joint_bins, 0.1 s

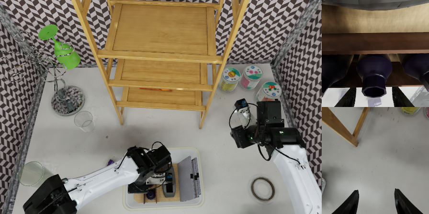R joints -1 77 63 -50 -8 -19, 319 -282 163, 43 14 -89, 34 -94 2, 55. L joints -55 101 68 -64 -6 34, 174 87 57, 0 15 -99, -100 -2 0, 53. Camera 15 -3 941, 47 0 -88, -2 -100 -1

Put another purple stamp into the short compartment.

128 128 128 128 128 128 152 127 128 133 123 128 127 140
